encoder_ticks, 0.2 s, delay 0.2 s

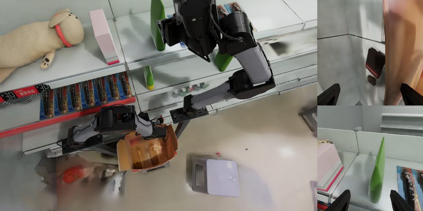R joints 69 54 100 -72 52 21, 179 -198 483, 93 24 -28, 25 -97 0, 61. L joints -99 140 70 -31 -44 -16, 70 -34 -105, 72 3 -70, -70 0 -72, 92. Camera -233 -52 816, 37 -10 -92, -27 -96 0
2834,2665,3190,1234,2639,2286,61,920,3642,2843,1693,1546,1871,92

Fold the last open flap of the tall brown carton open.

2735,2704,3223,1223,2570,2276,54,892,3604,2855,1626,1585,1827,92
